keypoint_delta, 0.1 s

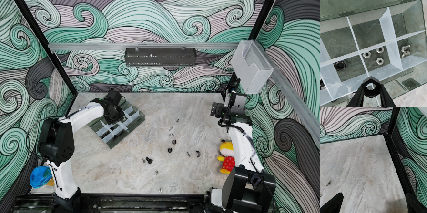R 320 621 506, 16 64 76, 98 0 -21, 92. L -255 769 549, 3 93 36, 84 -22 50, 24. Camera 866, -1 76 64, 100 1 0

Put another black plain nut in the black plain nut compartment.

R500500500 L481496495470502497512493517
